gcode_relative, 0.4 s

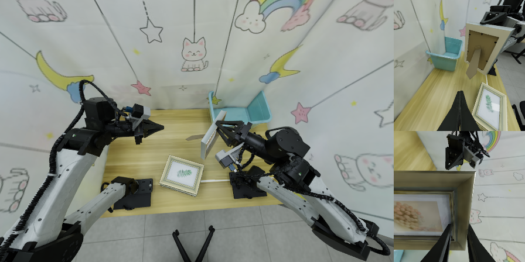R 189 -101 346, 59 80 -13, 15 6 99, 26. L 219 107 286, 11 -94 -33, -97 -17 16, 0. Camera 46 -1 722, 33 -6 -94, -7 -100 4

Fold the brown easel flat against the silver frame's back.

T1 G91 G1 X-2.9 Y-4.5 Z5.7 A0.5 B-0.9 C0.4 S0.0
T2 G91 G1 X-9.7 Y-43.5 Z-3.6 A-6.4 B-5.4 C-12.5 S0.6
